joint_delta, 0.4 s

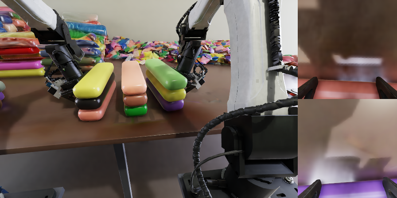R joints -5 122 87 -63 -20 74, 367 -189 16, -10 36 -93, -98 -17 4, 93. L joints -2 116 78 -55 19 -88, 355 149 16, -5 -31 -95, 100 -7 -3, 93. Camera -103 -40 265, 86 -8 -51, -10 -99 -1

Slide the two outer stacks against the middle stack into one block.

R548466456564488613501 L443484488542527401501
